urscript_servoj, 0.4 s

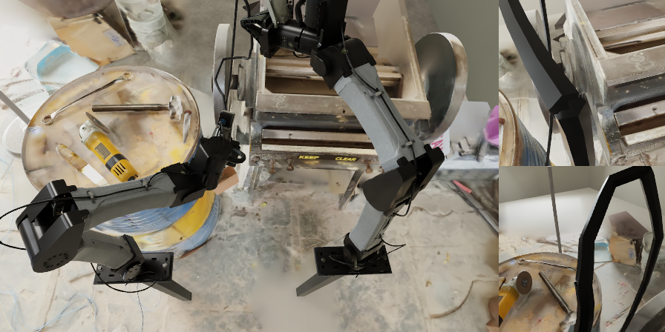R joints 26 101 116 -25 -28 -5, 424 -15 466, 57 80 -16, 81 -58 1, 5. L joints -56 80 46 10 -39 -9, 310 40 213, 92 -24 -32, -29 -95 -11, 5. Camera -157 6 880, 48 -3 -88, -4 -100 2
servoj([0.4529, 1.7607, 2.0248, -0.4425, -0.4904, -0.0920]) # right
rq_move(242) # right
servoj([-0.9760, 1.3900, 0.7998, 0.1670, -0.6732, -0.1607]) # left
rq_move(243) # left

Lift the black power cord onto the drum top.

servoj([0.4253, 1.8113, 2.0472, -0.4579, -0.4849, -0.0861]) # right
rq_move(255) # right
servoj([-0.9939, 1.3247, 0.9758, 0.0356, -0.7097, -0.1660]) # left
rq_move(255) # left
